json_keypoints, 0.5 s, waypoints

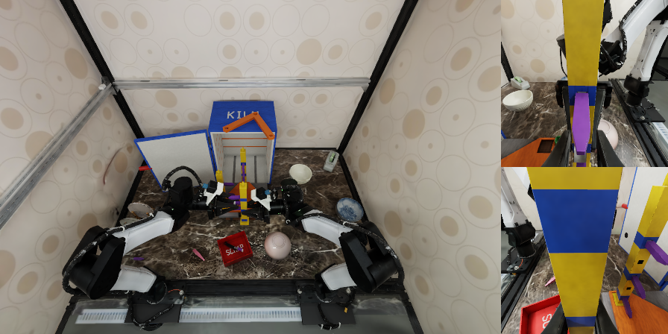R 239 -18 204, 2 98 -17, 100 -2 0, 22. L 237 18 248, -1 -100 -6, -100 1 1, 26. Camera -145 -36 907, 64 0 -77, -1 -100 0
{"right": {"points": [236.3, -136.2, 224.5, 217.7, -17.6, 203.7, 259.6, -18.5, 203.7]}, "left": {"points": [238.4, 137.5, 255.3, 214.4, 17.9, 248.3, 260.1, 17.5, 247.7]}}

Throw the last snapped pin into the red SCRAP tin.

{"right": {"points": [236.3, -136.9, 225.1, 228.6, -18.5, 204.5, 248.6, -18.9, 204.5]}, "left": {"points": [237.5, 137.7, 254.9, 227.5, 17.9, 248.4, 247.5, 17.9, 248.2]}}
